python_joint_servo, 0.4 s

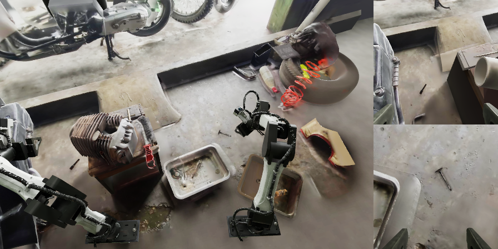R joints -12 129 88 -27 -24 -48, 496 -330 -119, 41 33 -85, 65 -76 2, 63. L joints 65 91 94 -61 48 48, 269 566 189, 83 0 -56, 2 -100 3, 94. Camera -143 -3 865, 56 -3 -83, -4 -100 0
right.servo_j([-0.213, 2.259, 1.533, -0.476, -0.419, -0.845])
right.gripper.move(0.063)
left.servo_j([1.132, 1.581, 1.640, -1.064, 0.846, 0.838])
left.gripper.move(0.094)

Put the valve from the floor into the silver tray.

right.servo_j([-0.198, 2.495, 1.713, -0.409, -0.514, -0.982])
right.gripper.move(0.058)
